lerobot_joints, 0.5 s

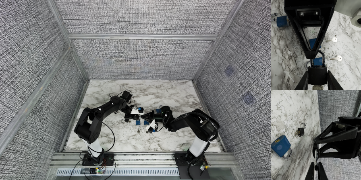R joints 33 103 29 56 -44 -98, 268 5 97, 20 95 -24, 12 22 97, 5. L joints -27 99 66 -43 36 69, 267 54 96, -11 -61 -78, -98 20 -1, 32. Camera -119 68 887, 64 -1 -77, 0 -100 1
{"right_j1.pos": 33.3, "right_j2.pos": 102.8, "right_j3.pos": 29.4, "right_j4.pos": 55.5, "right_j5.pos": -43.5, "right_j6.pos": -97.9, "right_grip.pos": 5, "left_j1.pos": -27.4, "left_j2.pos": 99.5, "left_j3.pos": 66.4, "left_j4.pos": -42.8, "left_j5.pos": 36.3, "left_j6.pos": 69.4, "left_grip.pos": 35}

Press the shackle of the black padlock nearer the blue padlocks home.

{"right_j1.pos": 36.8, "right_j2.pos": 105.9, "right_j3.pos": 32.0, "right_j4.pos": 56.1, "right_j5.pos": -43.2, "right_j6.pos": -101.5, "right_grip.pos": 0, "left_j1.pos": -28.7, "left_j2.pos": 99.1, "left_j3.pos": 67.3, "left_j4.pos": -40.6, "left_j5.pos": 42.8, "left_j6.pos": 69.0, "left_grip.pos": 0}
